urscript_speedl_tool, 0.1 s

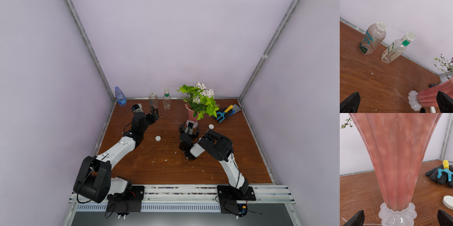R 151 798 535, 36 3 93, 93 1 -36, 91. L -120 664 537, 24 31 92, 77 -64 1, 91. Camera 891, 0 78 63, 100 0 0

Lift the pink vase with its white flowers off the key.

speedl(in_tool([-0.011, 0.010, 0.000, -0.02, -0.02, -0.06]), a=5) # right
rq_move(0) # right
speedl(in_tool([-0.005, 0.094, 0.027, -0.22, -0.14, -0.38]), a=5) # left
rq_move(0) # left
